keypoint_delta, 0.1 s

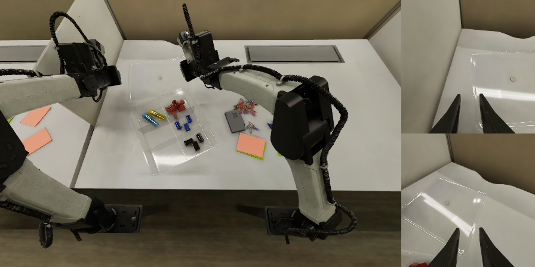R -59 433 497, -46 53 72, 83 -3 56, 34. L -356 448 468, -9 60 79, 99 -1 12, 32. Camera 554, -1 91 41, 100 1 0

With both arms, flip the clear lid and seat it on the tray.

R520530523509496511506500501 L502522535487479515497479512
